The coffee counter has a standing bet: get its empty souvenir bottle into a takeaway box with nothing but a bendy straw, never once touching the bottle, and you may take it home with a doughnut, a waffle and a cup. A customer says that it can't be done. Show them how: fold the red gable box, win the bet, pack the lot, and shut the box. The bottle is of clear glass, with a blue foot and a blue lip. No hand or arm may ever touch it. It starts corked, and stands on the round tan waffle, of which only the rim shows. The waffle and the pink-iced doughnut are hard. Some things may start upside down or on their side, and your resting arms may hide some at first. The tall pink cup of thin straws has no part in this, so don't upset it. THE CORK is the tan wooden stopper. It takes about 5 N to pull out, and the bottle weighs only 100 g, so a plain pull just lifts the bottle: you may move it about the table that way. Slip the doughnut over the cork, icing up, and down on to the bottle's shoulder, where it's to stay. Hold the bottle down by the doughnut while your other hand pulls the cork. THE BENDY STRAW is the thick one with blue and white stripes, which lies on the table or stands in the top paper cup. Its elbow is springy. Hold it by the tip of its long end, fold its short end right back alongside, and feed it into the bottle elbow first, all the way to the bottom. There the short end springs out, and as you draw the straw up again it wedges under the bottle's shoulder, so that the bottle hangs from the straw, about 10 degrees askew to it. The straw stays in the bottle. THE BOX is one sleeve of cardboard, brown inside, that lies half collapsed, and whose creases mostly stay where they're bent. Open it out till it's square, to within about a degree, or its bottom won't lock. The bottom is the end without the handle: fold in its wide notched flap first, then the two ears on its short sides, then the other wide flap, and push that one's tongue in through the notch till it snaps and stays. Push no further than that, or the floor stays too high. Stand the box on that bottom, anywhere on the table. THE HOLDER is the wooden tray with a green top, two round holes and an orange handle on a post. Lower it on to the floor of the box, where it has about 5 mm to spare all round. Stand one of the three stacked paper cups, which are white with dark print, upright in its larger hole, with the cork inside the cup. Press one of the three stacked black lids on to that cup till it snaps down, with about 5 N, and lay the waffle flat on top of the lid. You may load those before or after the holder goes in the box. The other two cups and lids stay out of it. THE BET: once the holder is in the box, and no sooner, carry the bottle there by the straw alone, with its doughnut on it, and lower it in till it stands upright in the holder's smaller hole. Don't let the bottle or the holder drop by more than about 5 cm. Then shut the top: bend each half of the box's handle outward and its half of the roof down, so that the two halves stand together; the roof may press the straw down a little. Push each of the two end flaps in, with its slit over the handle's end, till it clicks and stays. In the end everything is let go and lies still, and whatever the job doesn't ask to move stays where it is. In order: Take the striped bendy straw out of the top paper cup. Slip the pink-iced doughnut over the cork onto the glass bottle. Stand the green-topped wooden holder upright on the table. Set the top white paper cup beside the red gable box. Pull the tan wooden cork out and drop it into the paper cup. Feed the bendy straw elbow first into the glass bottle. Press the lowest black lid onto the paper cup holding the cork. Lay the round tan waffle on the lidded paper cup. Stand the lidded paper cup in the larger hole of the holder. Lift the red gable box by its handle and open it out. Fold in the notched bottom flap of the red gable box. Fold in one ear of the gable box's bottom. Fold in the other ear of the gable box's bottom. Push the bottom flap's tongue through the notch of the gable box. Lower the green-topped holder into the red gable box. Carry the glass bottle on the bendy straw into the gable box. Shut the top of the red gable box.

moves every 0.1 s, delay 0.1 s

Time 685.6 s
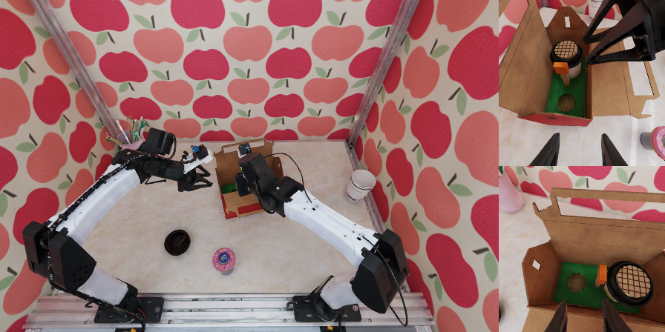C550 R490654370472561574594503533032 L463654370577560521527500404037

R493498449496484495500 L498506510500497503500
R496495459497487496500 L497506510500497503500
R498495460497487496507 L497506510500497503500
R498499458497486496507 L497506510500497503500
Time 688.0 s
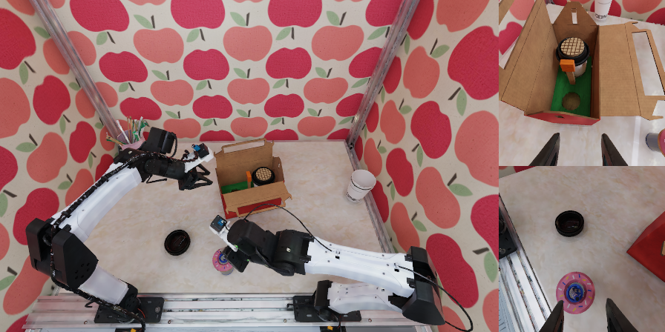C550 R478669318442571540557500582038 L462656372575562523529501404037

R498508498
R499507498
R500503498
hold
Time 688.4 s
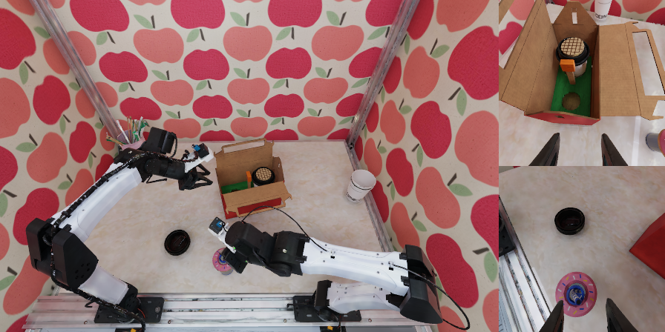C550 R478672318443572540557500582038 L462656372575562523529501404037

R501499498
R501500498
R502500498
R502500498
R502501498
R502500499
R502501498
R502500498
R502500498
R502500498
R502500498
R502500499
R503501499
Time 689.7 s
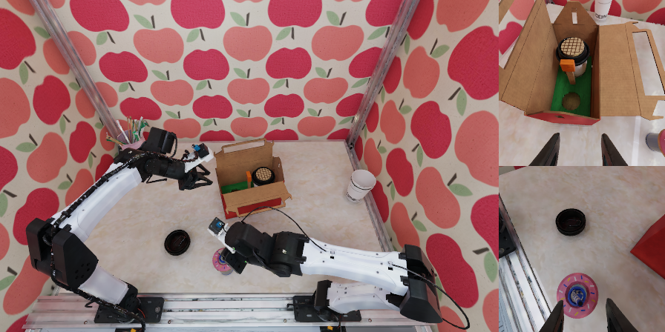C550 R477671317442571539557500582038 L462656372575562523529501404037

R503500500
R503500500
R503500500
R503501500
R503501500
R503501500
R503500500
R503500500
R503501500
R502500500
R502508499
R501515498
R500522497
R497523498
R493521499
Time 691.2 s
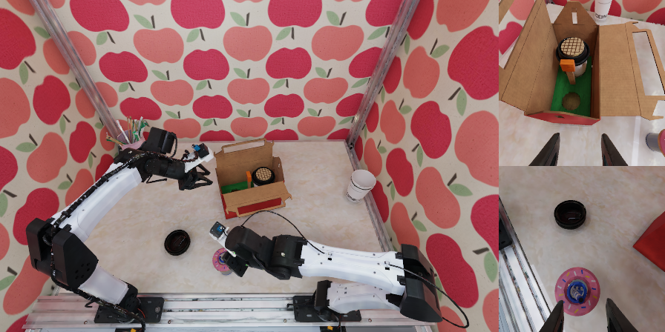C550 R478677316444574539557499583038 L462656372575562523529501404037

R490519500
R490511501
R492502502501501503500
R494496502501501503462
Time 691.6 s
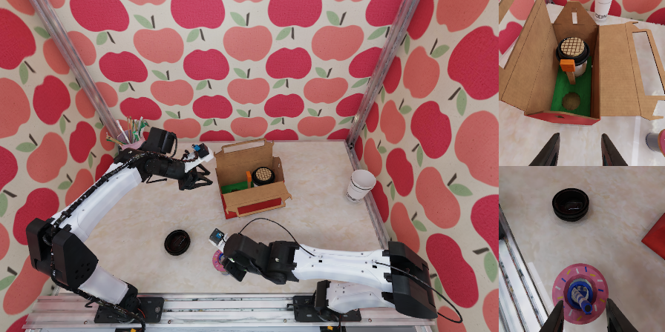C550 R477684316445574538556499583038 L462656372575562523529501404037

R496495502501501502462
R497496501501500502483
R497496502500500502495
R497497501500500502495
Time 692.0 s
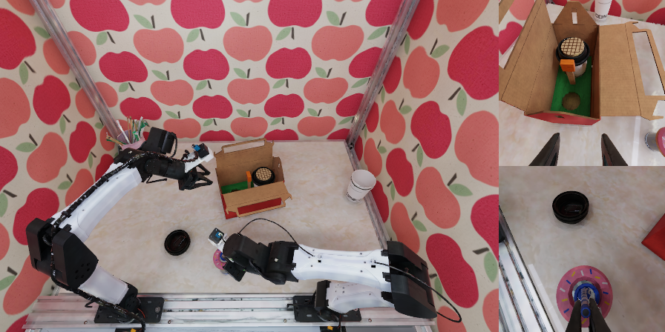C550 R476684316445574539557499582007 L462656372575562523529501404037

R497496501500500502495
R497496501
R497496501
R497496501
R497496501
R497496501
R497496501
R497484501501500503495
R498472500501500504495
R498462500501500505495
R500456500502500505495
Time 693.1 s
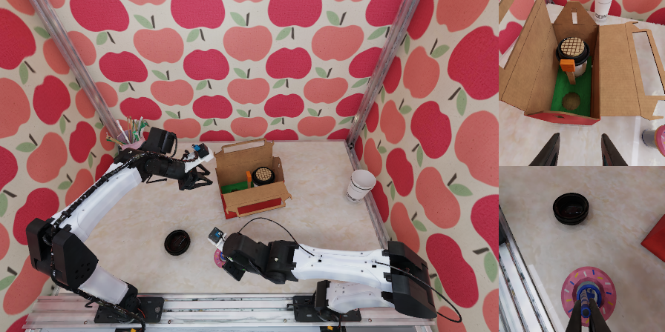C550 R476682316444573539557500582006 L462656372575562523529501404037

R502457500501500504495
R503461500
R503462501
R503462501500500499495
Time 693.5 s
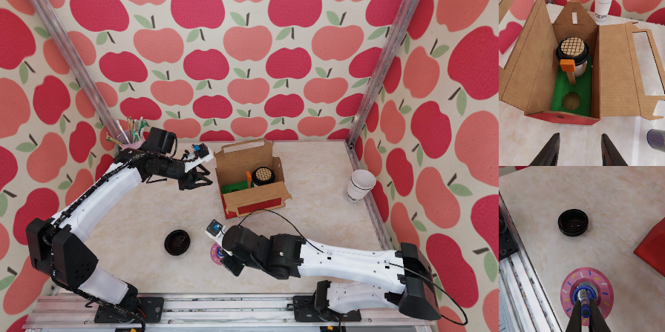C550 R475671316442571540557501582006 L462656372575562523529501404037

R502456506499501499495
R502452511498502498495
R504450516498502499495
R506449515498502499495
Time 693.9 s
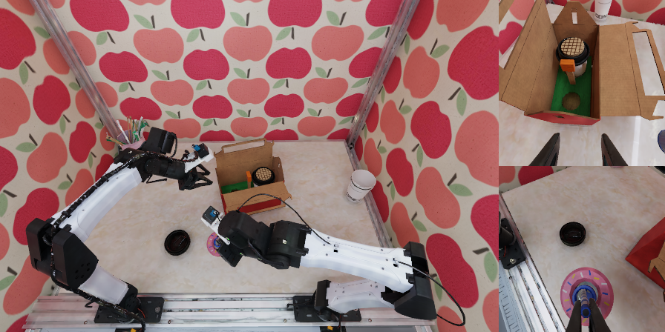C550 R474657319442571541559502581006 L462656372575562523529501404037

R508448514498501499495
R508447513498501499495
R510449515498501499495
R512451517499501498495
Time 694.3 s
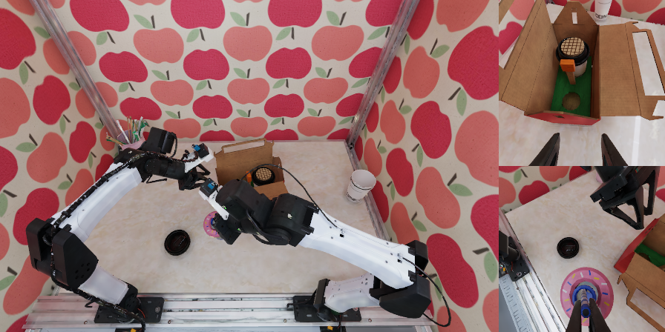C550 R474639326442570543563505578006 L462656372575562523529501404037

R516458523499502498495
R519463527499503497495
R522477531499503496495
R522486532500502495495
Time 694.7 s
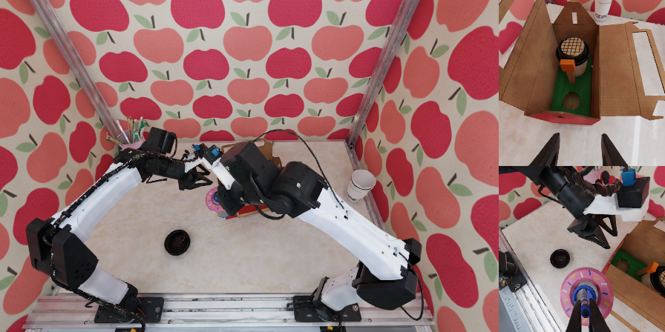C550 R478624337445569547569505573006 L462656372575562523529501404037

R518495524499500495495
R517499525500499496495
R516498527500499497495
R514497525501499498495
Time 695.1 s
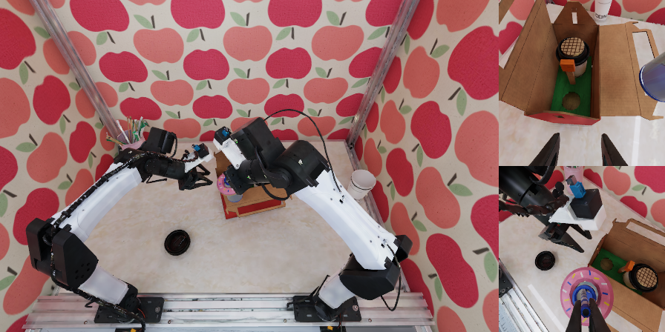C550 R484623348451572549573503568006 L462656372575562523529501404037

R511497529502500498495
R507499531502499499495
R505499526
R498500529
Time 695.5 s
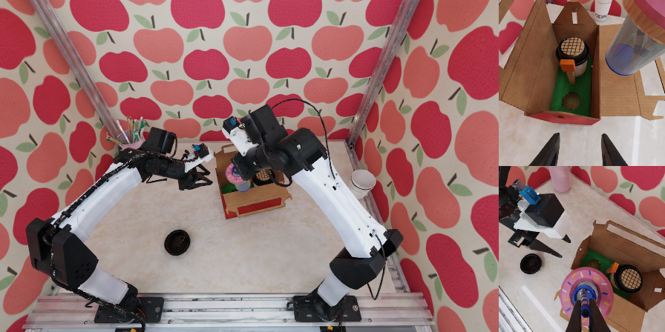C550 R488624359456574551576500565006 L462656372575562523529501404037

R490500527502496501495
R488495521503496502495
R488497520503496502495
R489495518504497503495
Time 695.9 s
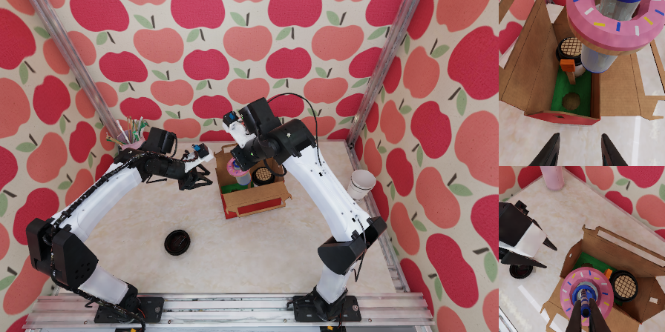C550 R487628368458576550576500565006 L462656372575562523529501404037

R489492518505497504495
R490491516505497504495
R491491514505497504495
R492490512505497504495
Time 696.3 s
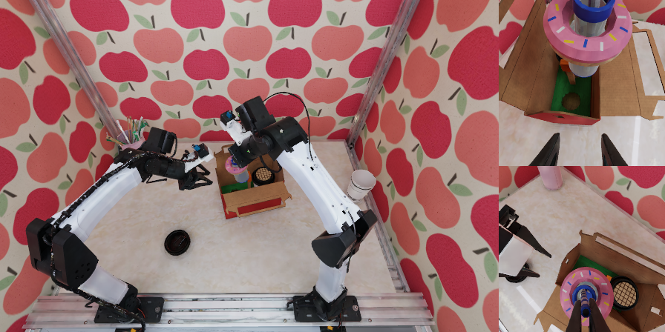C550 R485631372458576549576500565006 L462656372575562523529501404037

R492491511505497504495
R492491511504497504495
R492492511504497504495
R492492511504497504495
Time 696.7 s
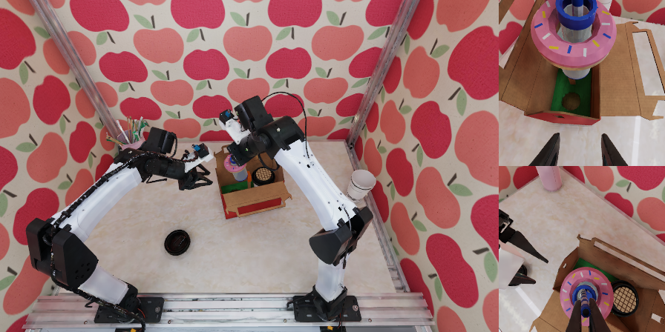C550 R484632375458576549576500565006 L462656372575562523529501404037

R493491508504497504495
R494489505504497504495
R495488504504498504495
R496488503504498503495
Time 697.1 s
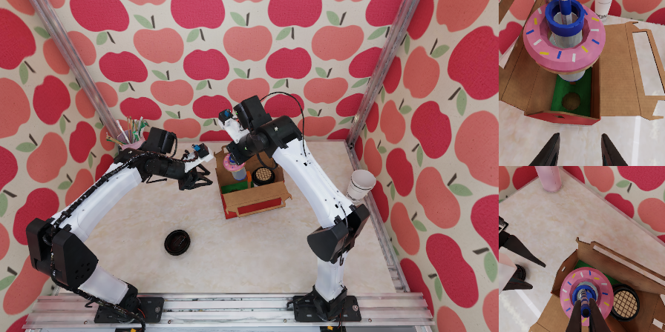C550 R484633377458576549576500565006 L462656372575562523529501404037

R496488503504498503495
R496488503504498503495
R496488503504498503495
R496488503504498503495
R496490502504498503495
R497493502503498502495
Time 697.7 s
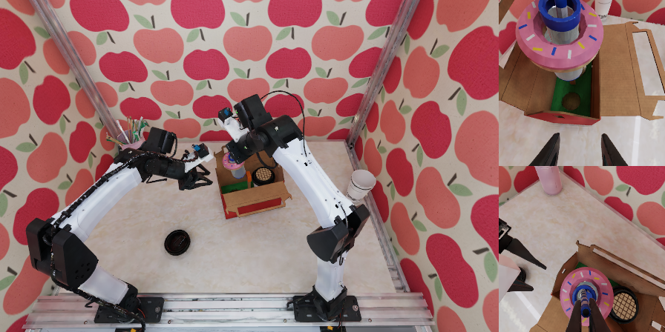C550 R483631377456575551575500566006 L462656372575562523529501404037

R498496501
R500498500
hold
hold
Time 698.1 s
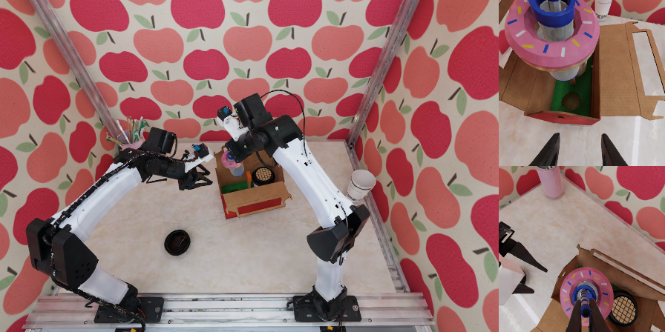C550 R483631378455573551575499567006 L462656372575562523529501404037

hold
hold
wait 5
R500506502494504504495
R499512505489507508495
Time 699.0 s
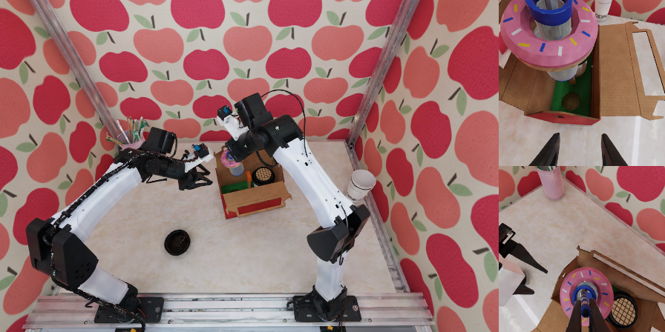C550 R482630378454573551574500567006 L462656372575562523529501404037

R498522507485510510495
R496532509484510510495
R495541506487507507495
R495542503492504506495
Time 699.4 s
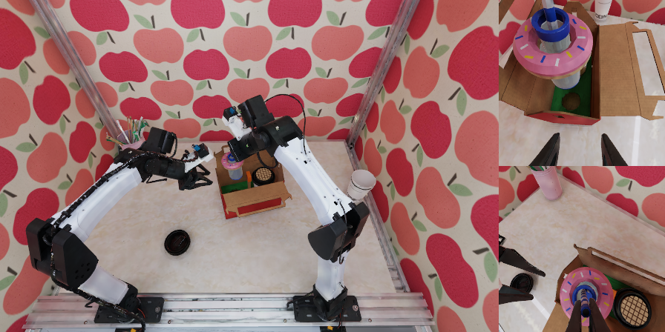C550 R483636380453575546579512560006 L462656372575562523529501404037

R496536501498502505495
R497522500502502505495
R497500502506501506495
R496496503506501506495
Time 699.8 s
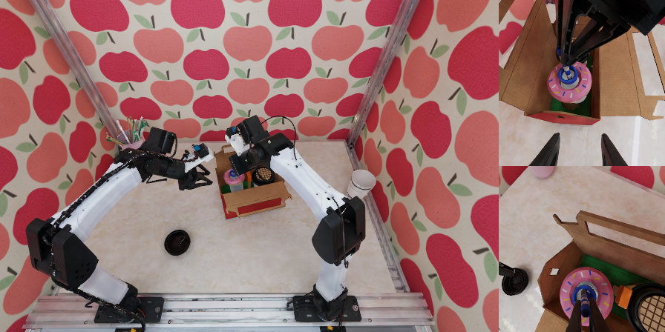C550 R483654380455580540581517557006 L462656372575562523529501404037

R497500502505501505495
R499507499503501504495
R500505499501501503495
R499502499501501503495
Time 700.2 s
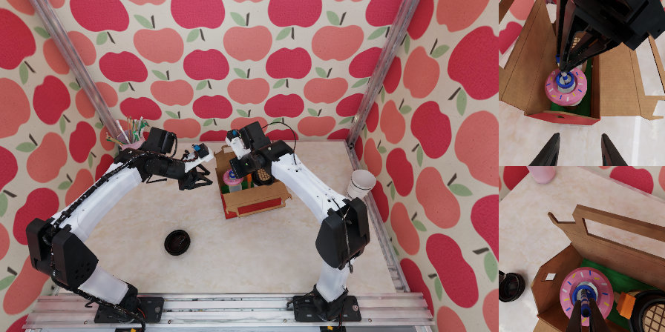C550 R482658381453577543580517557006 L462656372575562523529501404037

R499498500502501503495
R500501499501501503495
R501502497
R501501497
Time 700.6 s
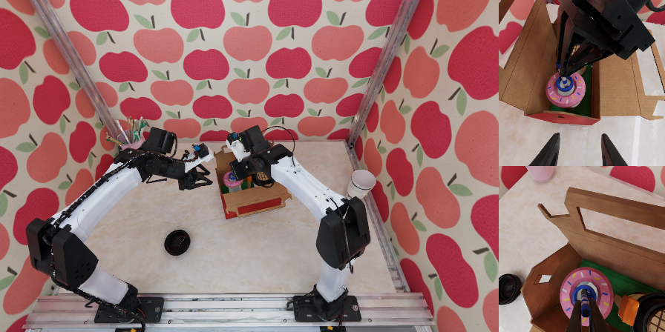C550 R482661382453576544580517557006 L462656372575562523529501404037

R500500497
R500498497
R500495498
R500493497
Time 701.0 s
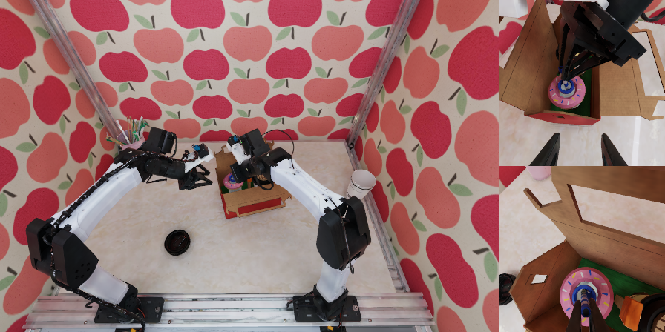C550 R482664382452576544580517557006 L462656372575562523529501404037

R500492497
R501492496
R501493496
R501493496
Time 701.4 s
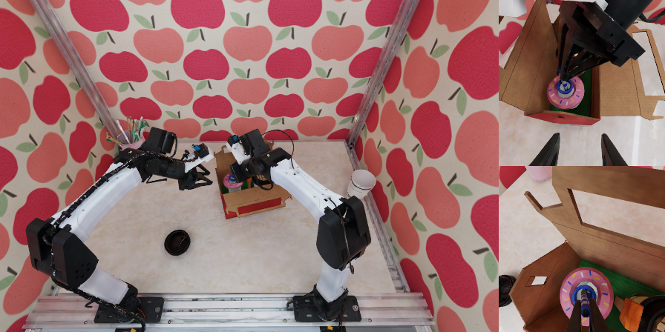C550 R482663382452576544580517557006 L462656372575562523529501404037

R501493496
R501493496
R501493496
R501493496
R501494496
R501497496
R501500497
R501503498
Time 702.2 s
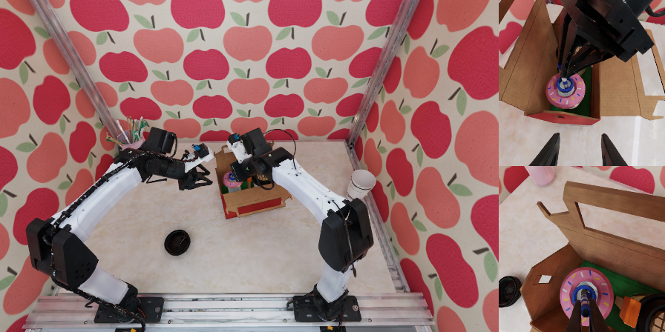C550 R482661381451574545580518557006 L462656372575562523529501404037

R500504499
R500503499
R500503499
R500503499
R500503499
R501503499
R500503499
R500503499
R500503499
R500503499
R501503499
R500506500
R500509501
R500509501
R500509503
R499508506
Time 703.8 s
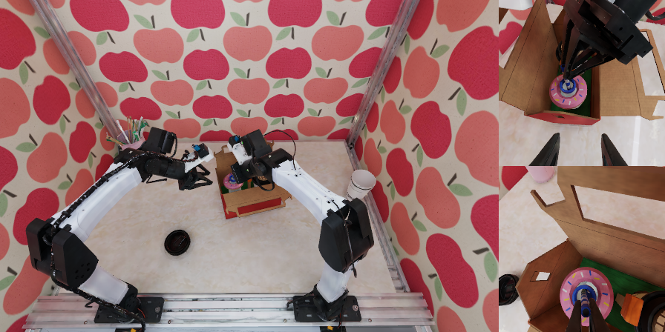C550 R482663381451575544580519556006 L462656372575562523529501404037

R499507506
R499508505
R498511504
R498510504
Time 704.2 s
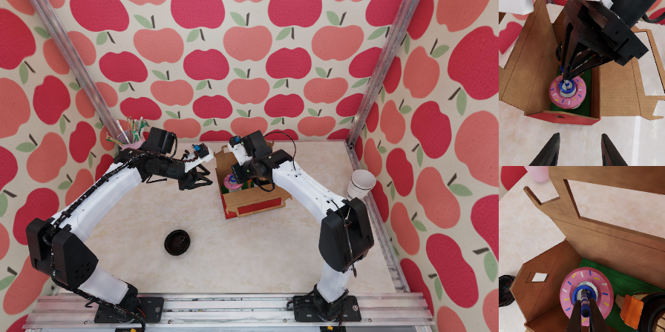C550 R483664381451575545581519556006 L462656372575562523529501404037

R498510504
R498510505
R498510504
R498511504
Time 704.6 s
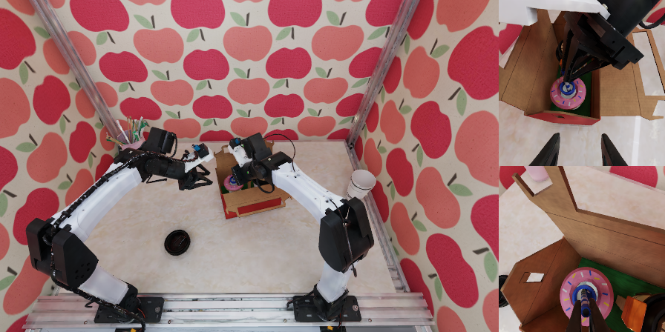C550 R483666381451575545580519556006 L462656372575562523529501404037

R499512504
R499512503
R499513503
R498512503
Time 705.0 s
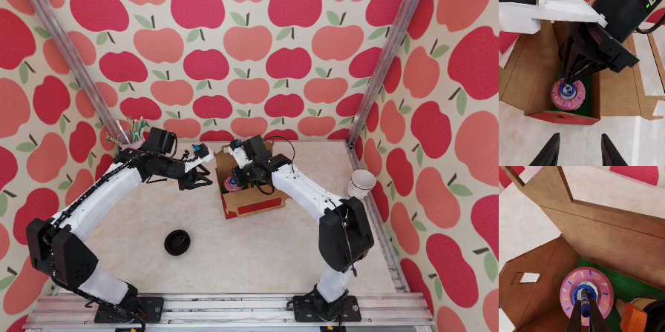C550 R483668381451575545581519556006 L462656372575562523529501404037

R498511504
R498511504
R498512504
R498512504
